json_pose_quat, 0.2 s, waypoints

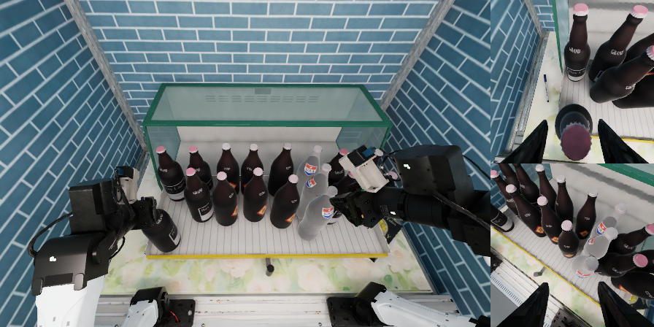R 192 -175 387, 58 39 -71, 56 -83 1, 59. L 215 327 303, 73 6 -68, 8 -100 0, 60. Camera -61 61 798, 65 -2 -76, -1 -100 1
{"right": {"position": [0.192, -0.175, 0.387], "rotation": [0.107, -0.884, -0.274, -0.362], "gripper": 0.059}, "left": {"position": [0.215, 0.327, 0.303], "rotation": [0.016, -0.915, -0.039, -0.401], "gripper": 0.060}}

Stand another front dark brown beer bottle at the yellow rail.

{"right": {"rotation": [0.106, -0.885, -0.274, -0.362]}, "left": {"position": [0.214, 0.318, 0.337], "rotation": [0.013, -0.905, -0.026, -0.425]}}
